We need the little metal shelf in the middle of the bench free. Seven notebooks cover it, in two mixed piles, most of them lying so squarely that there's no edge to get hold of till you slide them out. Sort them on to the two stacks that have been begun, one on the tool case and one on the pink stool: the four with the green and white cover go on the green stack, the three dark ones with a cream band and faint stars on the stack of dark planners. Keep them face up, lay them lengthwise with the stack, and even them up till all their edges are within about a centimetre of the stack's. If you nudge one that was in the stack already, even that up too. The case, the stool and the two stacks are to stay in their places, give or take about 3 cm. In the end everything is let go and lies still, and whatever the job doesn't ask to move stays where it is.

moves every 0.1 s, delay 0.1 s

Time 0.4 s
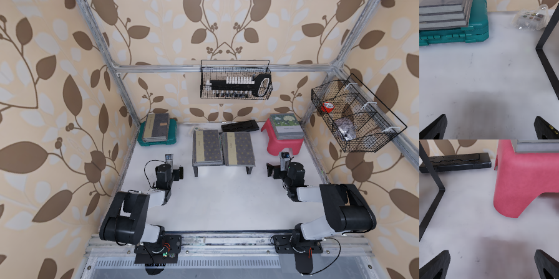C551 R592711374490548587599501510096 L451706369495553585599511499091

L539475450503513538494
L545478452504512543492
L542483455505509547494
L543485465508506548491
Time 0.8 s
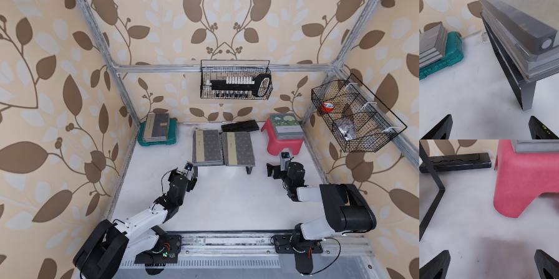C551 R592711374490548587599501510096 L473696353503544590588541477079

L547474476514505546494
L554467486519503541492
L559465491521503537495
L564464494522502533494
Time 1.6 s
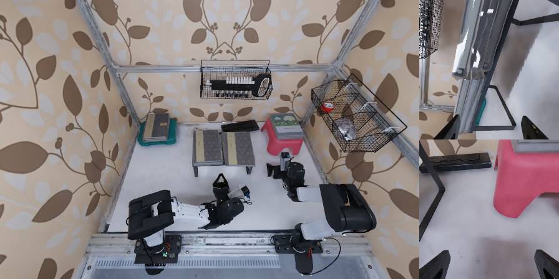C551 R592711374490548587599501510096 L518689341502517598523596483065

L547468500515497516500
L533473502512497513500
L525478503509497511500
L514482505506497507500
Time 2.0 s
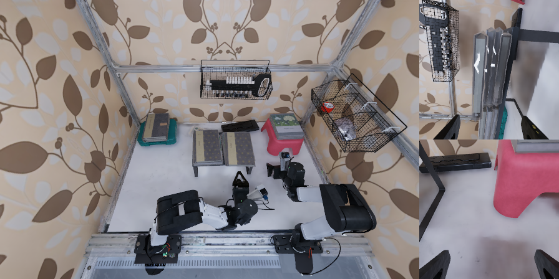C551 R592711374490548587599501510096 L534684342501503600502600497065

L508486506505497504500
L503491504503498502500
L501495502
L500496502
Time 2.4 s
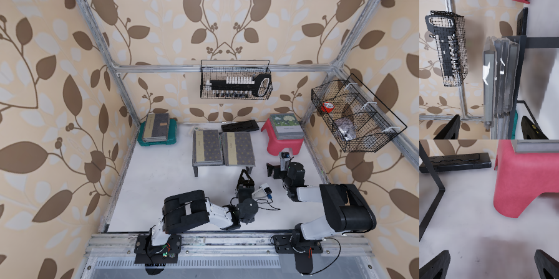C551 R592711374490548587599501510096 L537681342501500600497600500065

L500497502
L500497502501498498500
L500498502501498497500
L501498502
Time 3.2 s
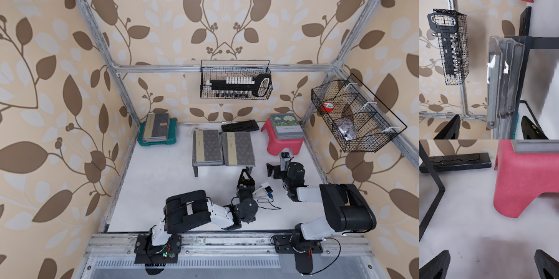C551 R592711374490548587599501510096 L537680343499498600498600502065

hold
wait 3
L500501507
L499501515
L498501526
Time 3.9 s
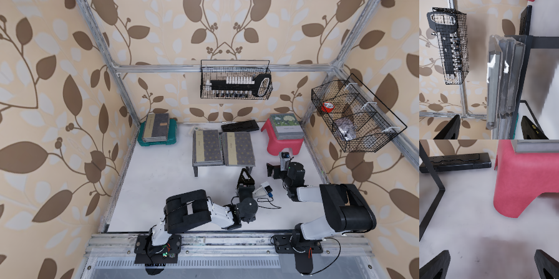C551 R592711374490548587599501510096 L537680344498498600499600502065

L499501532
L502502531499503501481
L505503527499504502481
L507504517499505502465
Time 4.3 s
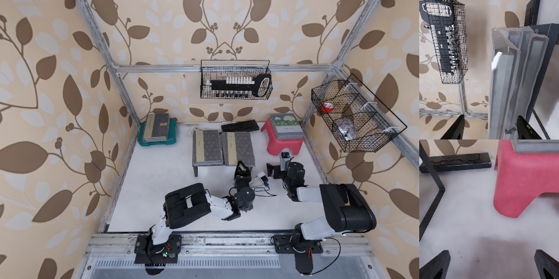C551 R592711374490548587599501510096 L534679355495498600499600502051

L508505510499505502474
L507505503499504501467
L506502501500504500479
L505499500500503499487
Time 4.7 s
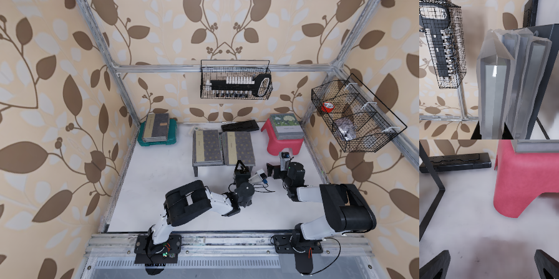C551 R592711374490548587599501510096 L534681358496499600497600501015

L505498500500503499487
L505498500500503499487
L505498500
L504498500
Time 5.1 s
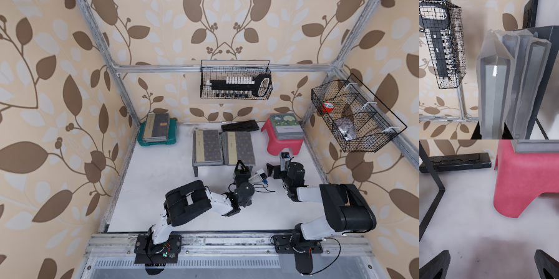C551 R592711374490548587599501510096 L535681358497499600498600501015

L503489500
L502480499502501500490
L500472499
L498463499503500499490
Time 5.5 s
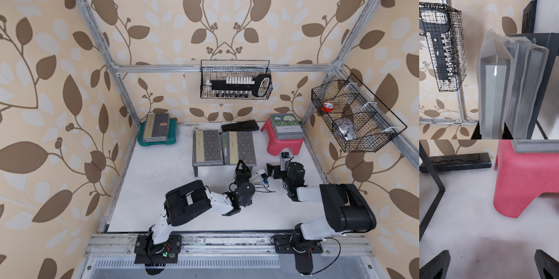C551 R592711374490548587599501510096 L536680359499499600496600501015

L497465498503500498490
L496467498503499495490
L496470498503499493490
L496472498503499493490
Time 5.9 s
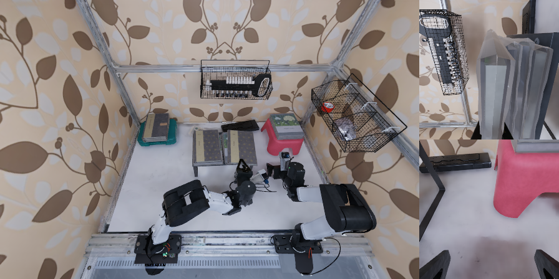C551 R592711374490548587599501510096 L536679359500499600491600501015

L495472498504499492490
L495471498504499491490
L495473499504499491490
L497479499503499492490
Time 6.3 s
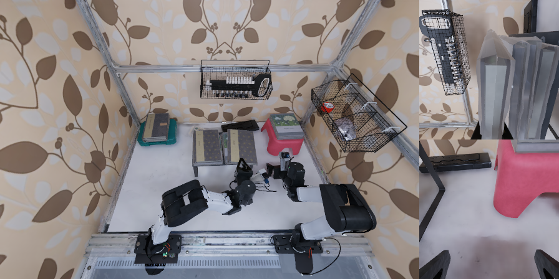C551 R592711374490548587599501510096 L536676358500498600492600502015

L498489499502499494490
L499498499
L499503500
L500505500
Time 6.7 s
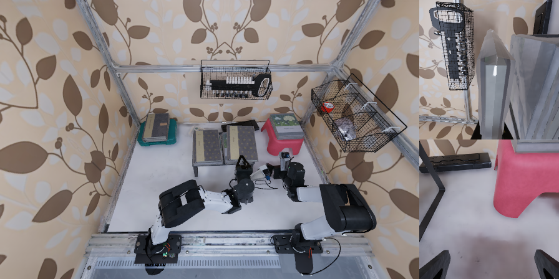C551 R592711374490548587599501510096 L535670358499496600499600504015

L501505500
L501505500
L501505500
L501505500
L501505500
L500505500
L500504500
R498497496501499497500 L495502502
R496493492502497494500 L489499503
R488488484504494487500 L474495508499500501490
R480484479506491480500 L459488514
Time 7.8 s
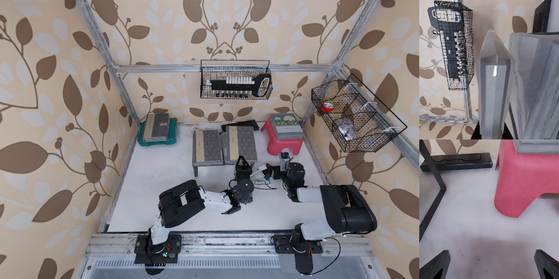C551 R591710373490547588599498512096 L534672359499496600497600504015

R469482473509489471500 L441478523499499499490
R465483470510488464500 L432473528499499497490
R462484468511489458494 L428476530
R464482470513491455494 L429483530498501499490
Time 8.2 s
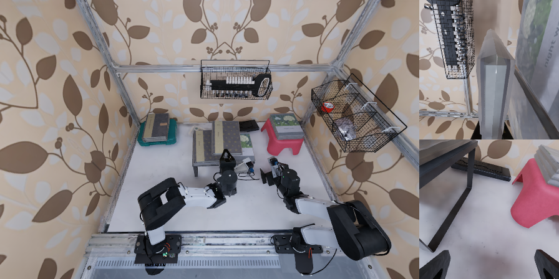C551 R576702364485539591589466530094 L511664368493497600499600503015

R465482473514494453494 L432492530497503501490
R468481476514496451500 L434497530496504501490
R468478482515499451500 L435502530496505501490
R466474488517500451500 L437504529497505500490
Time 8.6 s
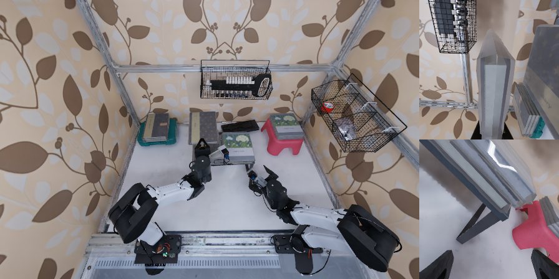C551 R559696354484531594559427534088 L484661379488499599499600501015

R465471497516501454500 L438508529498506500490
R467469502516502458500 L440512529499506500490
R475471508515503466500 L441516529500506499490
R480475510513502472500 L443518529501506499490
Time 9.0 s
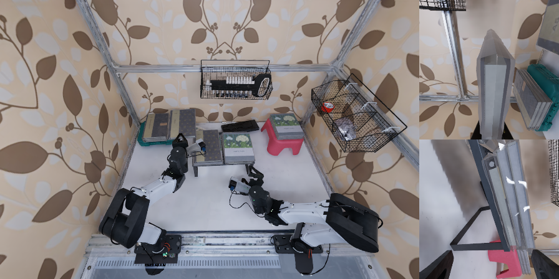C551 R546690353490524597523406526088 L461664388485502599499600497015

R489482511509502480500 L446524531503506499490
R493484511507502486500 L447526531504506499490
R496487508505502493500 L448525531507506500490
R498490505504502497500 L448519531510506501490
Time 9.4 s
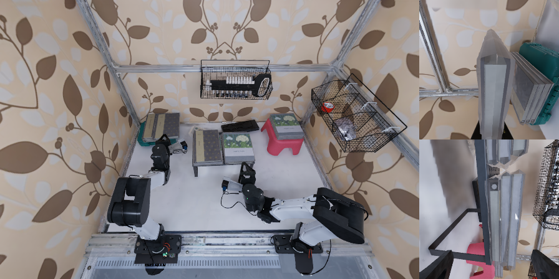C551 R541685356494518598501402518088 L438679397483510598500599490015

R499492503503502499500 L454508532513505502490
R500493503502502501500 L458500532516505503490
R500494503 L469492528517505504490
R500494502502502502500 L476495523514505504490
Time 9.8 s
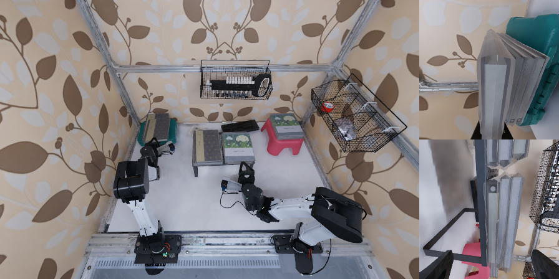C551 R541685356494517598498401517088 L419693406483511598502599489015

R499495502 L486495516511504504490
R500497501 L492495512509503504490
R500498501 L498492508508502503490
L499490505507502503490
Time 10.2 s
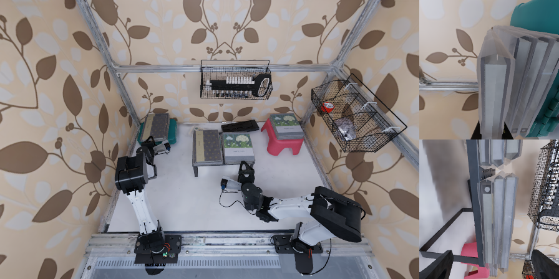C551 R541683356495515599500401515088 L414696411485505599500600495015

L499489503506501502490
L499489502505501502490
L498489502505500502490
L498489502505500502490
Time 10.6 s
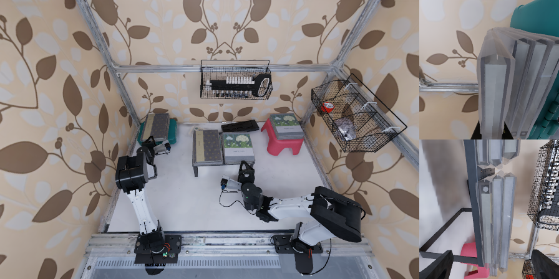C551 R541683357496515599500401515088 L414697411486504599500600496015

L498489502505500502490
L498491501504500502490
L498494501503500501490
L498497500
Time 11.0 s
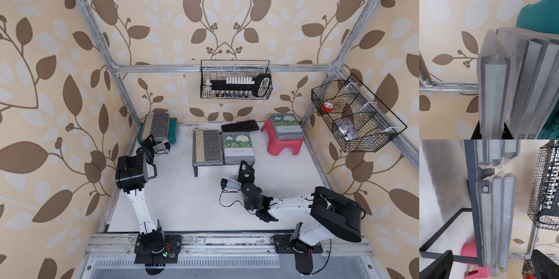C551 R541683357496515599500401515088 L414694412486499599498600500015

hold
hold
L500502500
L501502500
L501502500
L500502500
L500502500
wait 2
L500502500
R499501505 L501504500
R498502511 L503506500
R496504519500501500500 L504508500
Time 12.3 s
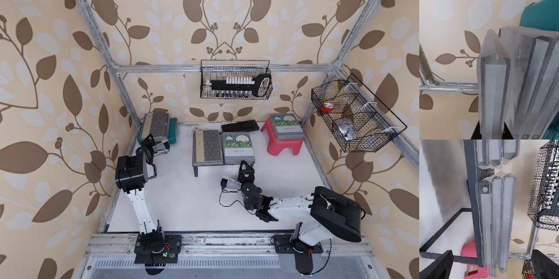C551 R541683357496515599500401515088 L413694412486499599498600501015

R495505524500502500500 L505508500
R494504524 L503503500
R495503522 L503499499
R497509515500500500500 L503496499
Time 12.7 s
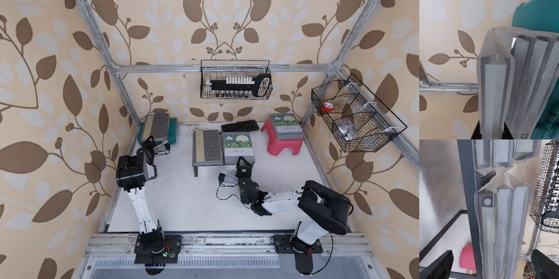C551 R539685364499515599500401515088 L413697412486501599499600499015

R497517510 L503495499
R497522504 L503496499
R499523503 L503497499
R501515497 L503500499
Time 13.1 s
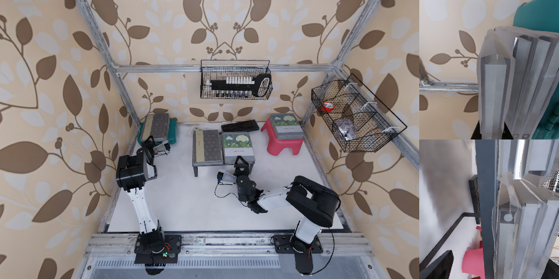C551 R538689367499515599501401515088 L413697412486500599498600500015

R503515491 L502505499
R504516482497499496500 L501508499500500500505
R506516476497500496500 L500511499
R506516473496500496500 L500514499499499500537
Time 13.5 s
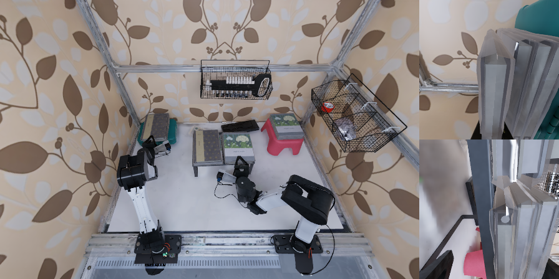C551 R538689366499512599505401512088 L414697412487499599498600501015

R507516473495500495500 L500516499499499500537
R508516478495500495500 L500519499498499500521
R508516482495501494500 L500531500493500498500
R509501492500501494479 L501530496491500498500
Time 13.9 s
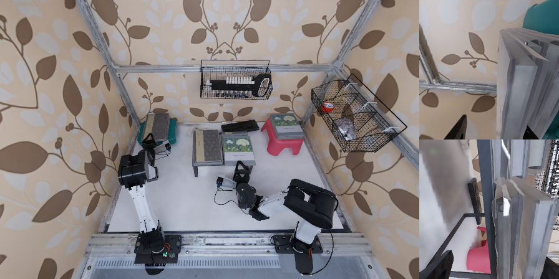C551 R537689360498511599505401512088 L414695412487490599496599509050

R509486499504501494479 L502530491489500498500
R509483502507501494464 L504529482488501489500
R508482504509501494475 L507528473487501480500
R507482503507500496463 L507519471489502461500
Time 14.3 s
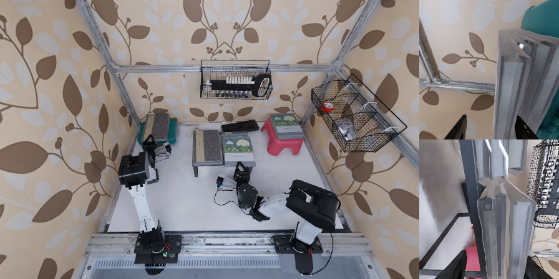C551 R538683360498504600504400504044 L415699408486493599501600507050

R506486501504500496476 L507507473493502446500
R504491499501500497467 L505507480495502435468
R504495499500500498479 L504516486494503428468
R504500499499500498489 L502528492492503434484
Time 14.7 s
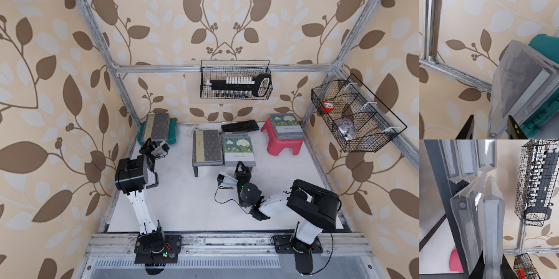C551 R538680360499501600502400501012 L418690402486492599549586514019

R503500499500499499489 L502535494490503442500
R505490499501499500489 L502536495488502460500
R506481499 L502535495487502474500
R508472499502500500490 L501534496486501485500
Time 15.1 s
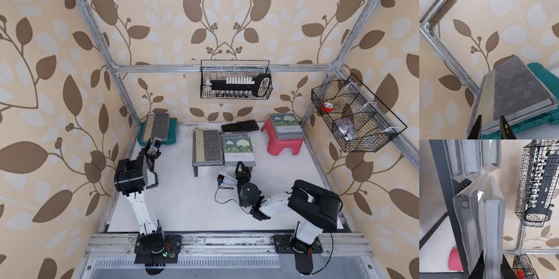C551 R538679360499501600500400501012 L419689401487493599579559515019

R508467499503500501490 L501534496486501490500
R505476500503500501490 L502534496485501493500
R502485501 L501534496485501495500
R499491501 L501531500487501496500
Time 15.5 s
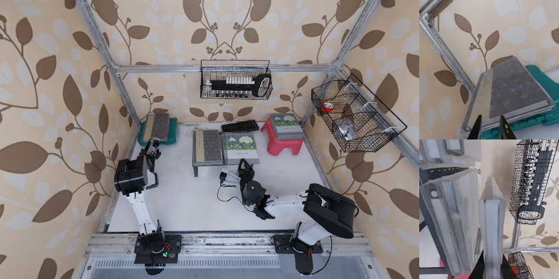C551 R541673360500500600499400500012 L420692401487497599584553512019

R499491501 L500524505490501497500
R499490501502499503490 L499518511493501498500
R499489501502499503490 L498516516495501499500
R499490501502499503490 L499516514495500499500
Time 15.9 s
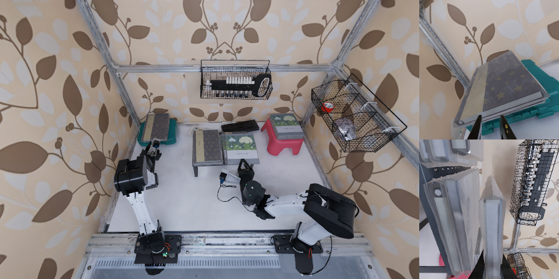C551 R541673360500501600498400501012 L420692402488498599585552511019

R500490501502500503490 L499523509493500499500
R500493501 L499525504491500498500
R500496500 L499525504491500499500
R501498500 L499524504492500499500
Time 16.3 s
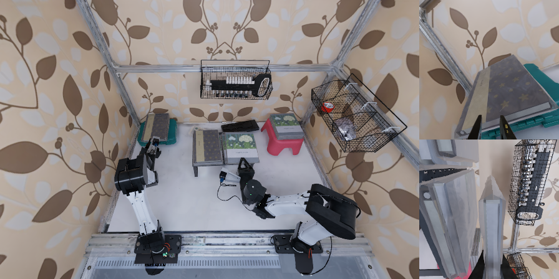C551 R540671360499499600500400499012 L419692403488498599585552511019

L499523504492500499500
L499520503493500499500
L499514502495500499500
L499507501
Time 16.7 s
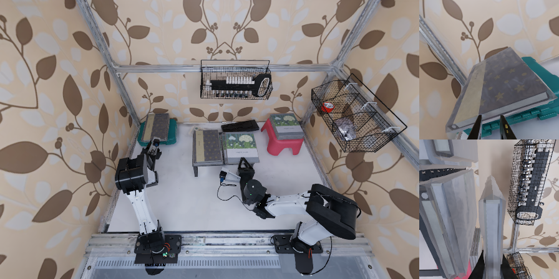C551 R540671360499499600500400499012 L419696404488503599585551509019

L500502501
hold
hold
hold
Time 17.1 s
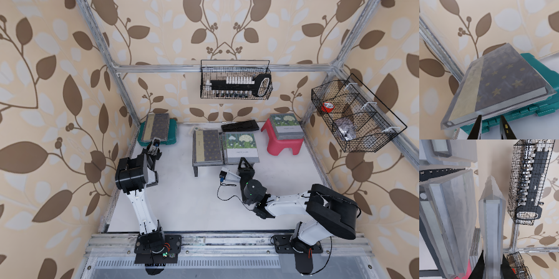C551 R540670360499499600501400499012 L419698404488505599586551508019

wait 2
R506499502 L499499505
R513496503 L499499511502500501500
R528494511500499500490 L498500519503500501500
R539497516 L499503523503501501500
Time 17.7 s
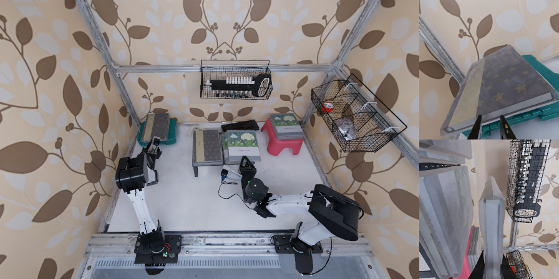C551 R543667361501497600503400497012 L418697407488504599585551508019

R553502526497497497490 L500502522503501500500
R557505531496495497490 L500501520503501500500
R559509536495492497490 L501500513
R555513537494489498490 L501501509
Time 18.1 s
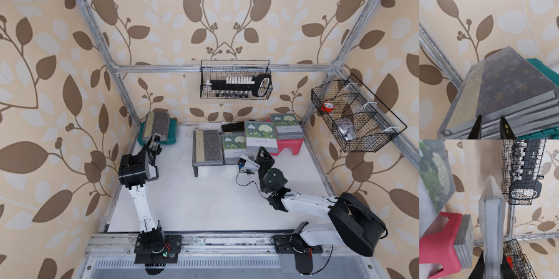C551 R566662371508494600504400494012 L417698414489500599585552510019

R551519538493487498490 L502501504
R548520539493486499490 L502502503
R547519542494485499490 L504500495500500501500
R547518545496486500490 L506499488
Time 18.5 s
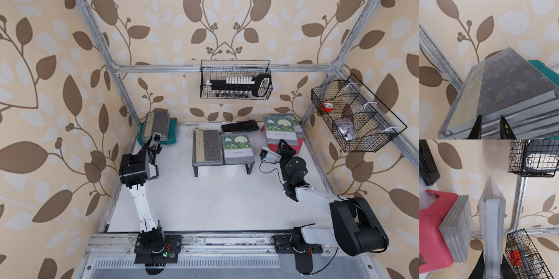C551 R593665384509498600501400498012 L417698415489499599585552510019

R543517543498486500490 L515495474498500504500
R539516540500487500490 L522487461498499507500
R528513534502488500490 L534470449500499512500
R521511530503489499490 L540456443502498515500
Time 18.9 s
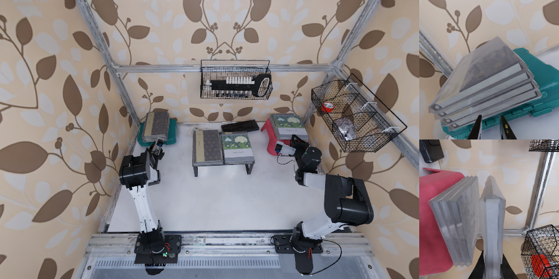C551 R613673397504504600501400504012 L423703406490508599584555504019

R508509522504491499490 L544456438502497518513
R502509517503493499490 L543462436500495520513
R496506510502495499490 L540473434498494521519
R496503507502496499490 L538483433495493522512
